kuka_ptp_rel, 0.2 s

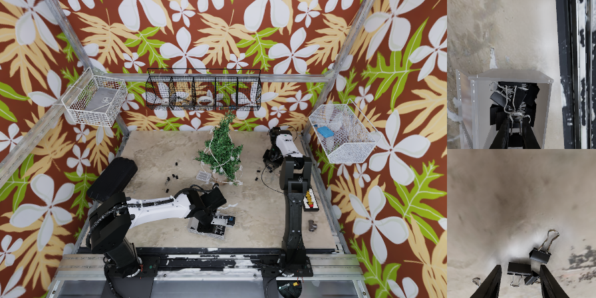R joints -2 142 123 -72 0 28, 475 -318 17, -2 1 -100, -49 -87 0, 41. L joints -61 99 63 -42 9 36, 141 -11 54, -5 -26 -96, -99 17 1, 11. Camera -116 -51 891, 64 0 -77, 0 -100 0

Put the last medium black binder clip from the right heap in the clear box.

R: PTP_REL {A1 0.00, A2 -0.02, A3 0.13, A4 -0.08, A5 0.00, A6 0.02}
R: GRIP(42.2)
L: PTP_REL {A1 -0.11, A2 -0.07, A3 0.02, A4 -0.05, A5 0.00, A6 -0.07}
L: GRIP(0.0)
